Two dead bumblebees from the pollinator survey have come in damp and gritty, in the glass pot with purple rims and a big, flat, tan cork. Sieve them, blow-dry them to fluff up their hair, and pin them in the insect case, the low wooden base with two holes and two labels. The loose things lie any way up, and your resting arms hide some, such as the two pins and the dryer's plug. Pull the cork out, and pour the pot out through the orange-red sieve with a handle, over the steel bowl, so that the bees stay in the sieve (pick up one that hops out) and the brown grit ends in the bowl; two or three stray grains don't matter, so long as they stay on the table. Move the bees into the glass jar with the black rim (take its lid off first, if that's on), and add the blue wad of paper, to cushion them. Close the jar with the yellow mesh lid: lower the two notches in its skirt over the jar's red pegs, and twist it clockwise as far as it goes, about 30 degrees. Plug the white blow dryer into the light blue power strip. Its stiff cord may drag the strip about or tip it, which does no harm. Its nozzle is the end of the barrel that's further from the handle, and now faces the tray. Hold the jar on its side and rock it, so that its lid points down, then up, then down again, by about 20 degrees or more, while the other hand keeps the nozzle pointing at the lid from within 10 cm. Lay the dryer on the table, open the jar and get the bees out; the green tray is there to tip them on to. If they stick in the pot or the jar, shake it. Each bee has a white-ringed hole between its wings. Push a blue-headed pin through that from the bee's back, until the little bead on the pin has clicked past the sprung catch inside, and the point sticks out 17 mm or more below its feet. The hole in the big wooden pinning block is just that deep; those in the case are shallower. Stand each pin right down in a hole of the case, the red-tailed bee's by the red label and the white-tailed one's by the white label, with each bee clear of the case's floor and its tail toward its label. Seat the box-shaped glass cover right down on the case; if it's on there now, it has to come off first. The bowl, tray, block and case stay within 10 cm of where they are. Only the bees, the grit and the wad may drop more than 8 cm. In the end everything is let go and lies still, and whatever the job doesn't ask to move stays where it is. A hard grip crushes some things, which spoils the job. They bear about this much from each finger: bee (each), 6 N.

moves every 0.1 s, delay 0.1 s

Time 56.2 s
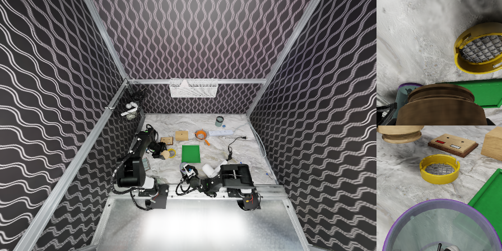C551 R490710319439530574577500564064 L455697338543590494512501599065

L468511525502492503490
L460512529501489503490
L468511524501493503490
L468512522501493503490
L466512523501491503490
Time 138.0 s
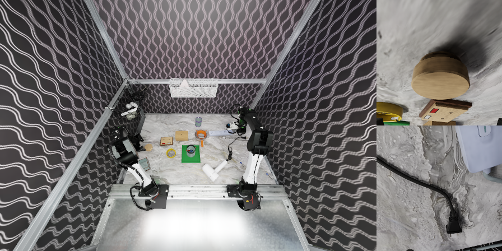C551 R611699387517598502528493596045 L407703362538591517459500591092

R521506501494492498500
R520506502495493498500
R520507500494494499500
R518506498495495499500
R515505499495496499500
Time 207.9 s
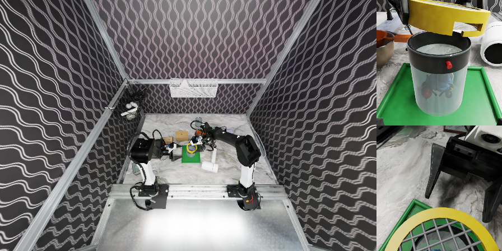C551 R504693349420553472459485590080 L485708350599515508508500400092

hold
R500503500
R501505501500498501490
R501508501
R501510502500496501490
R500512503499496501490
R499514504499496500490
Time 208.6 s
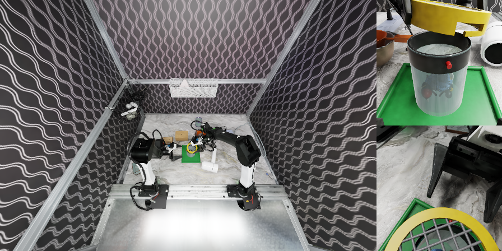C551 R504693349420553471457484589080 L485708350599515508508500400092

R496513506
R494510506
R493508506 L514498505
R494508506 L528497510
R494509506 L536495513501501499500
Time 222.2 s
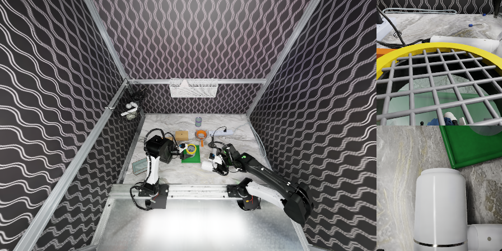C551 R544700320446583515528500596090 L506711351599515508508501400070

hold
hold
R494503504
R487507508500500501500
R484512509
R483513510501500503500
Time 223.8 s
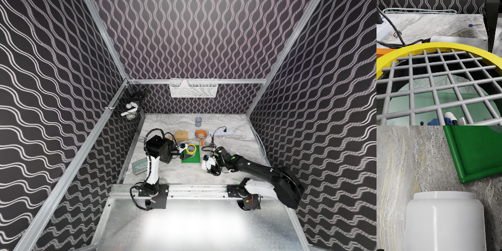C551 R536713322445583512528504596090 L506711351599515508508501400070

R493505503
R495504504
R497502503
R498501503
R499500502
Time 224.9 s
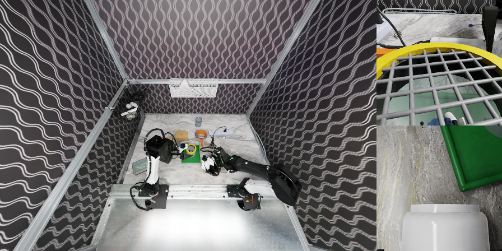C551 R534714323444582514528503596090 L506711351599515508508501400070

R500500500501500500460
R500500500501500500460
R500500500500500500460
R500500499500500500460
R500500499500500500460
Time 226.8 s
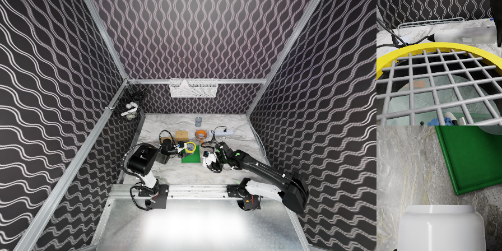C551 R534694322446583514528502596064 L503694348597518518515516402070

R499479504503500501490 L494504496511491514490
R498483505504500502490 L494500494515490517490
R495481508505500504490 L494499496517490518490
R493479509506500505490 L493504498516489520490
R492479510506500505490 L491509499515488521490
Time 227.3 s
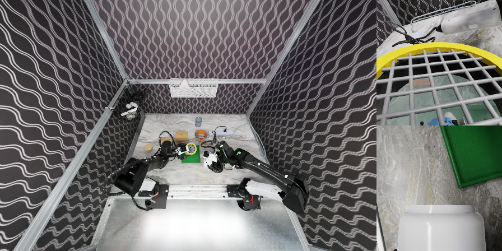C551 R536693320449585511528504596064 L502689345591526531520537410070

R493480509506500505490 L490510500514488522490
R495486507505500504490 L490509501515489522490
R498492504503500502490 L490506502516489523490
R498497503 L490505503516489523490
R498498503 L490502504517489523490
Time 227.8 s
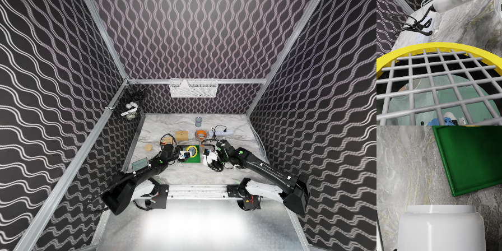C551 R534688322445582515528501596064 L501688342581536547518560422070

R499499503 L490498506518489523490
R499500502 L490494508519489523490
L491489509520490523490
L492485510520490522490
L493482510521490521490
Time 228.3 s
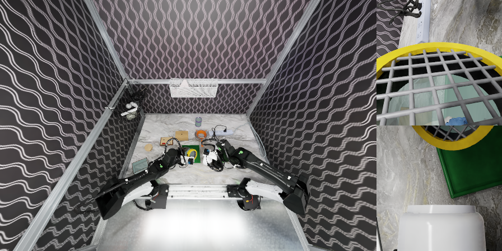C551 R534687322445582516528500596064 L499690339566545560504578437070

L493481509521490521490
L492481509521489521490
L492479509521489521490
L492478509522489521490
L493478509522488521490
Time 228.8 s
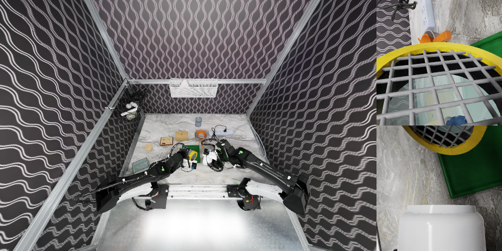C551 R534687322445582516528500596064 L498687338552545573485589456070

L493480509521488522490
L493481508520488522490
L492480508521487522490
L492480507521487522490
L493480506521487521490
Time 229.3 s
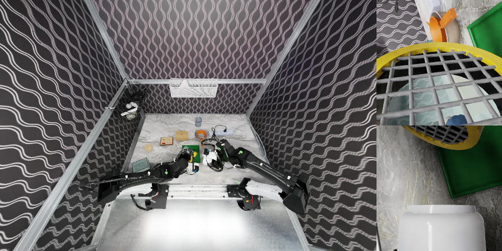C551 R534688322445582516528500596064 L498685337537539585464590475070

L496481505520488518490
L499481504519488516490
L500483504517489513490
L499484505513490508490
L498483506509491503490
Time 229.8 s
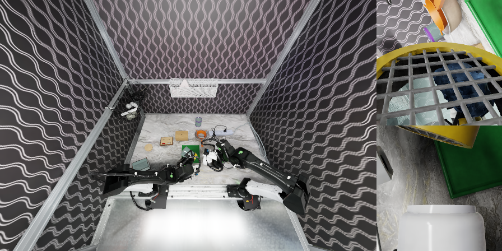C551 R534688322445582516528500596064 L498684336524529593444582489070

L498484505507493500490
L500486504505494500490
L501488503504495500490
L501489503504495500490
L500492503503496501490
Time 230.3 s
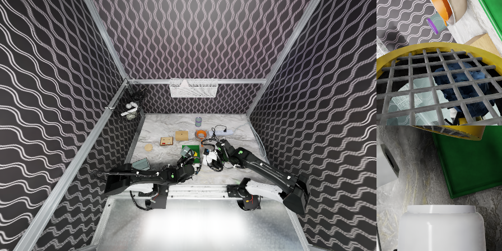C551 R534688322445582516528500596064 L498681337519524595444582490070

L499496502502497501490
L499498501
hold
hold
hold
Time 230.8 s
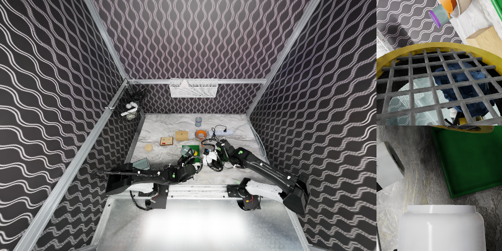C551 R534688322445582516528500596064 L497680337516522596444582491070

hold
L500506500497501495490
L500510501494501489490
L500512501491501483490
L500514501489502480490
L498515501488502479490
L497516500488502479490
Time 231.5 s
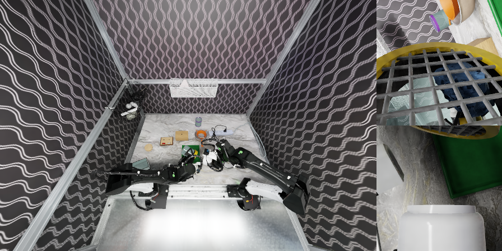C551 R534688322445582516528500596064 L498681338519525595455588486070

L497519498487502479490
L497520498487502479490
L498520497487503479490
L498519497487503478490
L500518497487503477490
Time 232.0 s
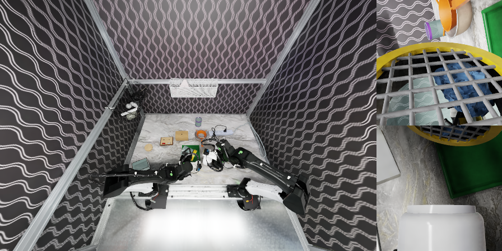C551 R534688322445582516528500596064 L497685338525531592477594475070

L502515497487503476490
L504513496487503475490
L505512496488503475490
L505512496488503475490
L505512496488503475490
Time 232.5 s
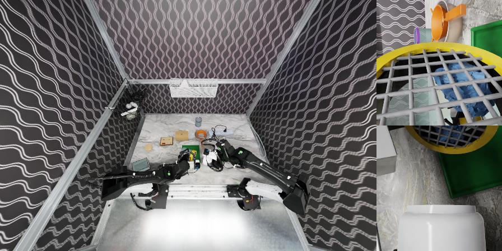C551 R534688322445582516528500596064 L497689338533536587499593462070

L504511496489503475490
L504509496489503476490
L503507496491503478490
L504503496494503483490
L504501496496503488490
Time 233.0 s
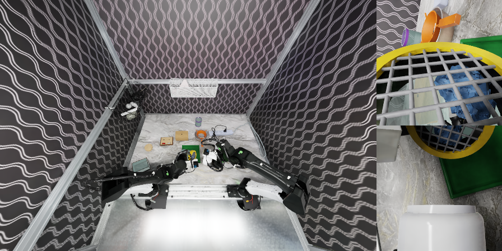C551 R534688322445582516528500596064 L497694338541538583519585452070

L504500496497503491490
L503500497498503493490
L502500497498502494490
L501500497498502494490
L500501498499502496490
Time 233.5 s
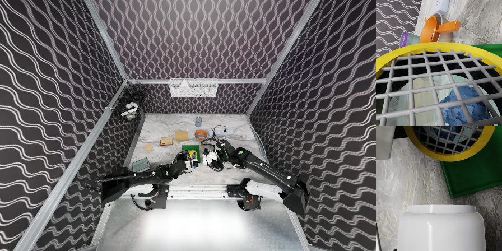C551 R534688322445582516528500596064 L498694337544537582522584450070

L500501499499501497490
hold
hold
hold
hold
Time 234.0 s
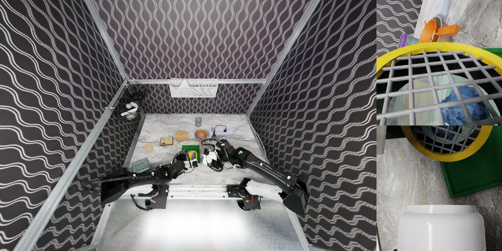C551 R534688322445582516528500596064 L498694337546537581525582449070

L496500501503500507490
L493499502506500512490
L492495502509500518490
L491492503510499521490
L492490503511499524490
L495486503512499524490
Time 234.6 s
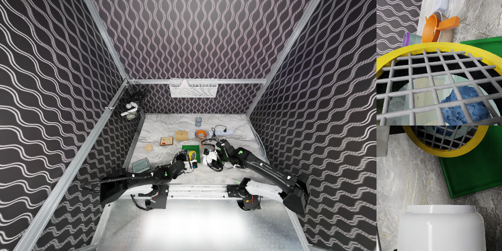C551 R534688322445582516528500596064 L496693337541537583512588455070

L497483503512499524490
L496483503512498524490
L495483503512497525490
L495485503512497525490
L496486502512497526490
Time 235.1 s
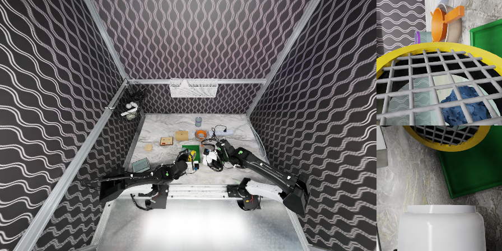C551 R534688322445582516528500596064 L496688338534534588491594467070

L496488502512497527490
L497487502512497527490
L497486502512497526490
L498486501513497526490
L498486500513497526490
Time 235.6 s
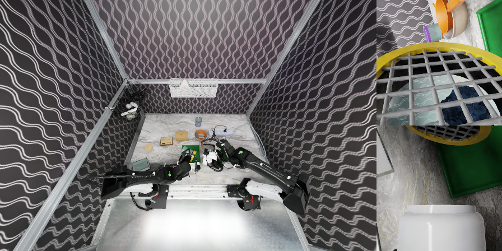C551 R534688322445582516528500596064 L497684338526530592467592480070

L500487500513497526490
L502485500513496525490
L501486501510496518490
L500487501507496512490
L497489501505496507490
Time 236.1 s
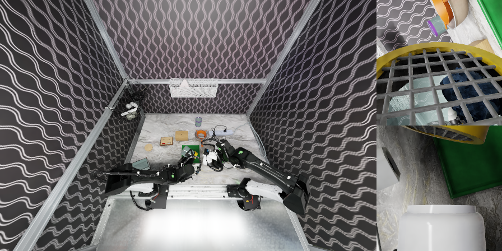C551 R534688322445582516528500596064 L498683337521525594447584489070

L498491501504497505490
L499493500503497505490
L499493500503498504490
L499495500502498503490
L498498501501498503490
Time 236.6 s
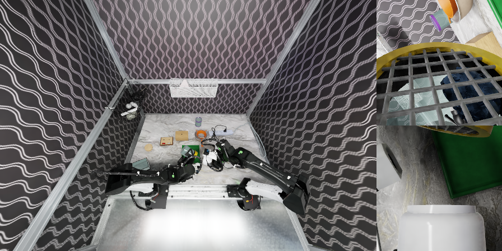C551 R534688322445582516528500596064 L498680337519523596446583491070

L499500500500499503490
hold
L500502500
L499503500
hold
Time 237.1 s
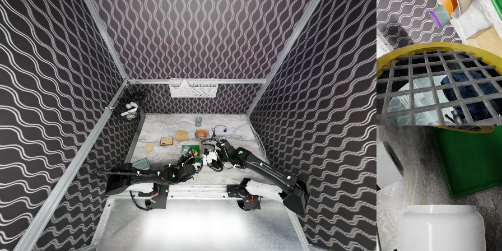C551 R534688322445582516528500596064 L497680337517522596443582491070

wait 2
R496514505 L503505500496502495490
R492527509499500501490 L505509500493503490490
R491533511 L507510499491504488490
R494538507499500502490 L506509500489505485490
R495536505500500504490 L506506501488505483490
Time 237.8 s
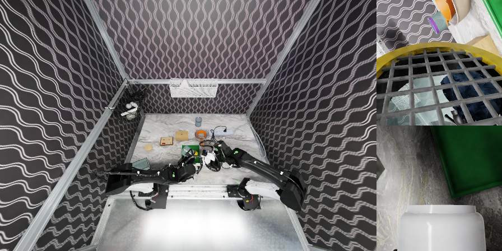C551 R533698324448584514528502596064 L498682337520527594448584487070

R496533503501500505490 L505503501489505482490
R497531500501499504490 L506502500487506480490
R498527499501499504490 L507503500485507478490
R499522498501499504490 L506505500483508477490
R500520496501499504490 L507505499482509476490
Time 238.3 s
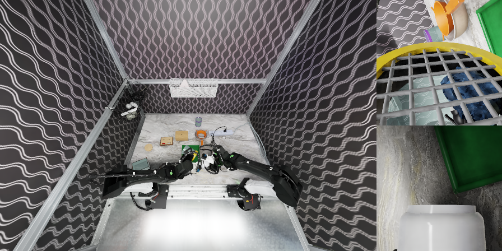C551 R534710324447584514529502596064 L499683339529534590463590477070

R500512496500499504490 L509506497482509475490
R499506497500499503490 L510508495481510475490
R498502498499499503490 L510510494480510476490
R498502497499499503490 L509509494480510476490
R499503496 L510507494480510475490
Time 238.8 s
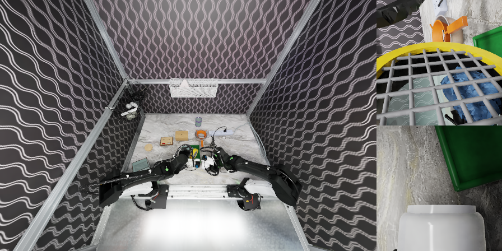C551 R534713324446582516529500596064 L500684340543542580485591460070

R500503495 L511506493481511475490
R500503496 L512504493481511474490
R500501497 L513501493481512473490
R500501498 L515496494482512472490
L516493495483512472490
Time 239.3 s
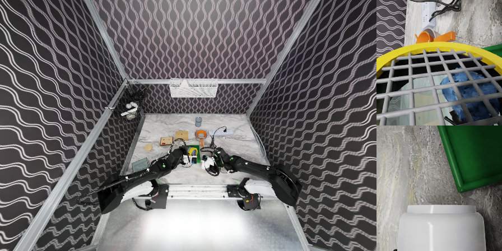C551 R534714323444581515528502596064 L499688342558548566506578438070

L516494494483513472490
L516496494482513473490
L515498493481514473490
L515496493482515473490
L514495493483515473490
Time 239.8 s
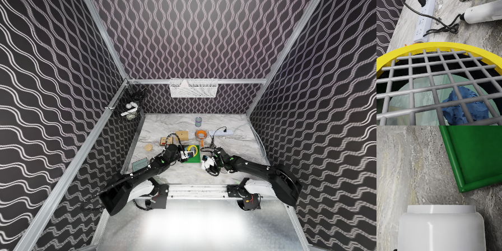C551 R534714323444581514528502596064 L500690345572545552520558421070

L514493493483516474490
L514493492483516474490
L513492493484517474490
L512492493484517475490
L511493493484518475490
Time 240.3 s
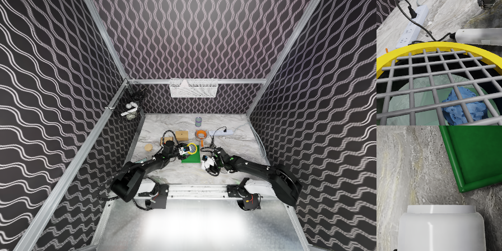C551 R534714323444581514528502596064 L502695348586537536525531408070

L511494495485519476490
L511494499485519476490
L511499504489518478490
L510501506494517481490
L508503504497515484490
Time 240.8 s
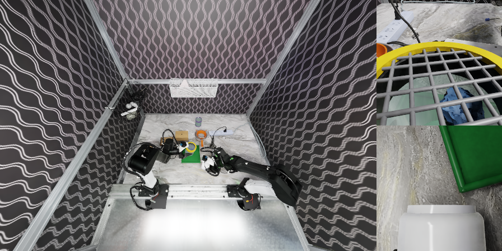C551 R534714323444581514528502596064 L504704352595525519519502402070

L505501498501513488490
L504499493503511490490
L502499490504509493490
L501501490504508494490
L500501490503507495490
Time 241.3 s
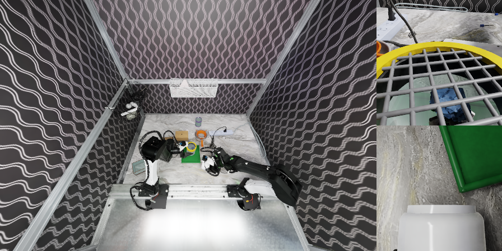C551 R534714323444581514528502596064 L506709354597519514515499401070

L500499490503507496490
L499499490502507496490
L499500490502507497490
L499504490501507497490
L499505489501506497490
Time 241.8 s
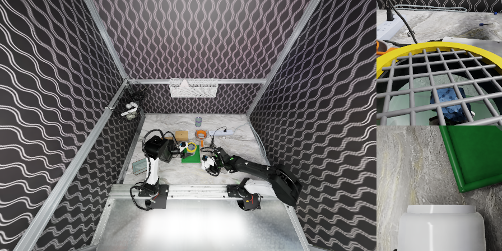C551 R534714323444581514528502596064 L506711354598517514514500401070

L499502490501506497490
L498501489500505498490
L498501489499505498490
L498501490498505499490
L498501490498505499490
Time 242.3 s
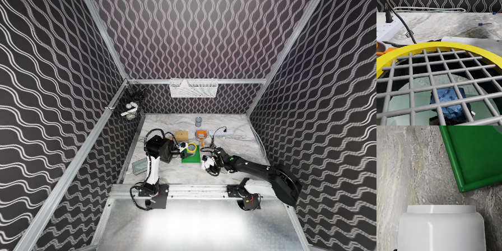C551 R534714323444581514528502596064 L506711354598516513513502401070

L498501490498505499490
L498501490498505499490
L499502491498504499490
L499502493499503499490
L499502495
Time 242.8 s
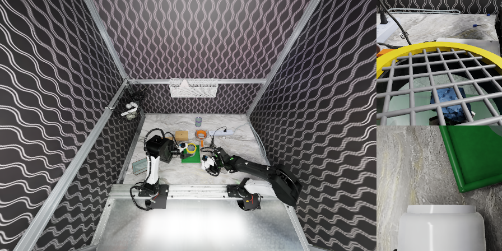C551 R534714323444581514528502596064 L506711353598515509509501400070

L499501497
hold
hold
hold
hold
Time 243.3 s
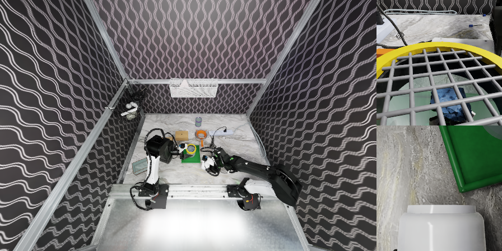C551 R534714323444581514528502596064 L505711351599514508508501400070

R500500500500500499525
R500500500500500499525
R500500500500500499522
hold
hold
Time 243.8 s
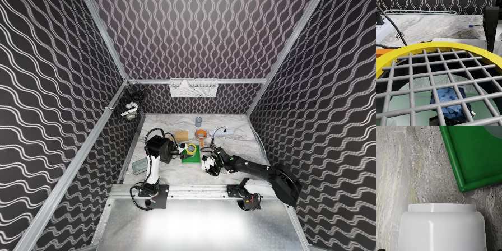C551 R534714323444581514528503596087 L505711351599514508508501400070

hold
R514487493
R527473485
R518459498501499500500
R501452514500498501500
R481462524499496501500
R474474525499495502500
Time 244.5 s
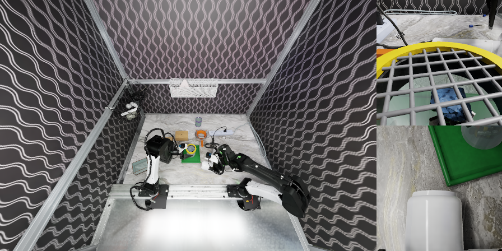C551 R536700327444581517529500596087 L505711351599514508508501400070

R473482522500495502500
R477483518501496503500
R474479522502497505506
R472478523503497505506
R468477526503496506500
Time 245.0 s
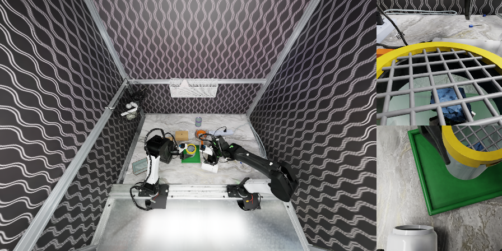C551 R529696335443581515527502596091 L505711351599514508508501400070

R474481519503496505500
R477483516502496505500
R480484513502497504500
R479483514502497504500
R482485512502497504500
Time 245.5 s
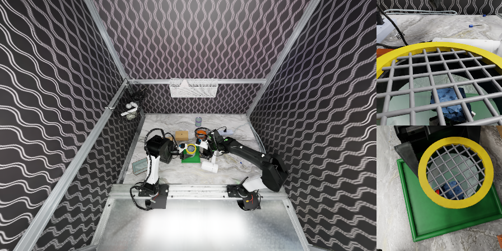C551 R521691344441579515526501597093 L505711351599514508508501400070

R484487509502497504500
R486489506501497503500
R487490505501497503500
R488490505501497503500
R488490505501497503500
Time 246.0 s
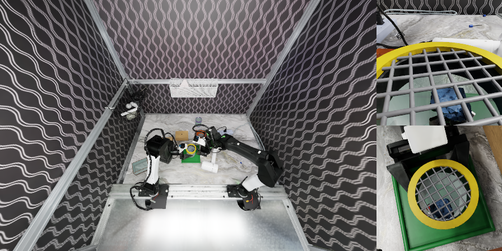C551 R517689348440578515526501597093 L505711351599514508508501400070

R488490505501497503500
R489490504502497503500
R492492501501497503500
R493493500501497502500
R493493499501497502500
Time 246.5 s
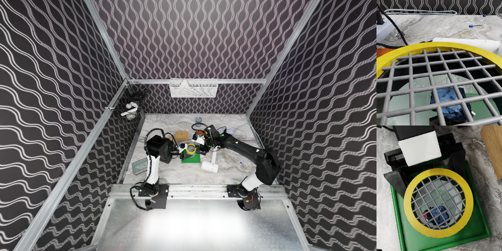C551 R515688349439578515525501597093 L505711352599514508508501400070

R493493500501498502500
R494493500502498503500
R494494500501498502500
R496496500
R497496501
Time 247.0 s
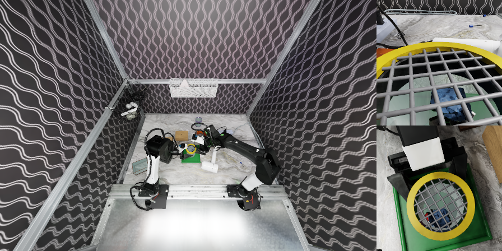C551 R514687349438577514523501597093 L505711352599514508508501400070

hold
hold
hold
R493506504
R486512507
R482518507
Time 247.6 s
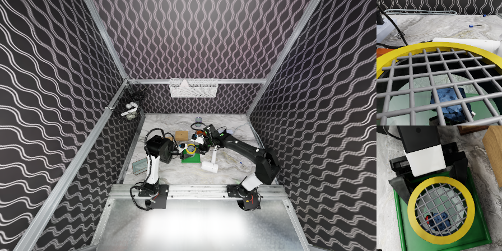C551 R512688350438577513522501598093 L505711352599514508508501400070

R482520507
R484518507
R487516507501503501500
R490516506500504500500
R496513505500504499500
